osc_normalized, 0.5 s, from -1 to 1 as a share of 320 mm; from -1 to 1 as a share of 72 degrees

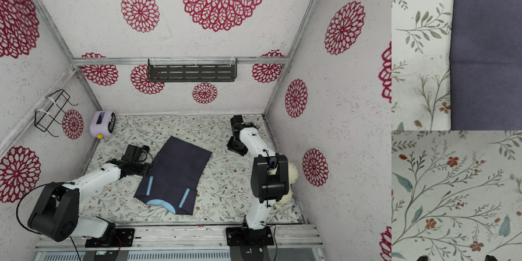R 377 -296 111, 20 -13 -97, -51 -86 1, 41. L 311 196 58, 46 -15 -88, -31 -95 0, 37. Camera -130 -67 875, 65 -1 -76, -1 -100 0

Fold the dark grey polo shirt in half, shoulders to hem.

[-0.001, 0.000, 0.003, -0.001, -0.003, -0.001, 0.10, 0.018, -0.008, -0.046, 0.000, 0.000, 0.000, 0.19]
